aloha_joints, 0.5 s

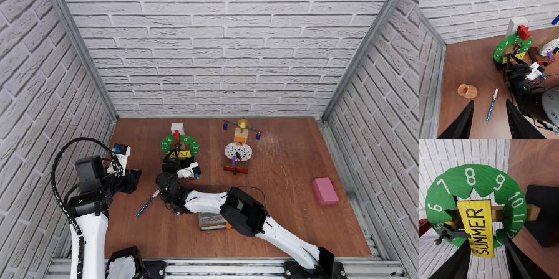R joints 64 157 119 39 66 90, 415 202 124, 100 -3 -1, -1 1 -100, 53. L joints 18 49 50 -43 23 19, 271 320 239, 76 -16 -63, -20 -98 1, 52. Camera -108 50 896, 62 0 -79, 0 -100 0
[0.310, 0.854, 0.871, -0.754, 0.400, 0.327, 0.55, 1.123, 2.748, 2.082, 0.676, 1.147, 1.571, 0.56]

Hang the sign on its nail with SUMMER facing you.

[0.310, 0.854, 0.871, -0.754, 0.401, 0.327, 0.56, 1.171, 2.684, 1.988, 0.702, 1.194, 1.572, 0.56]
